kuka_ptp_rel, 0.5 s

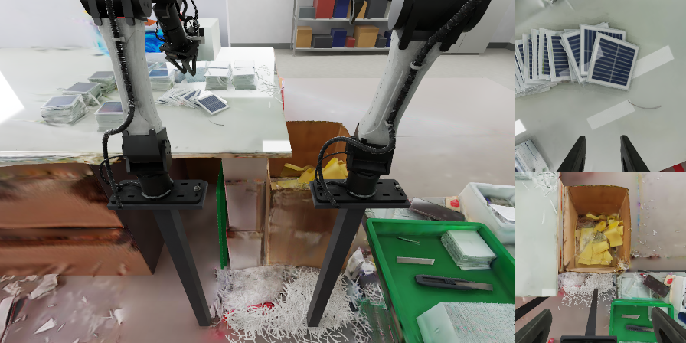R joints -12 77 100 -85 -6 -12, 272 -271 1104, 47 0 -88, 1 -100 1, 92. L joints 2 105 92 -61 7 27, 409 222 939, 29 -11 -95, -45 -89 -3, 32. Camera -413 4 1205, 77 0 -64, 0 -100 0

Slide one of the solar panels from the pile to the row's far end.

R: GRIP(93.0)
L: PTP_REL {A1 -2.29, A2 14.72, A3 10.62, A4 1.23, A5 0.15, A6 7.63}
L: GRIP(9.6)
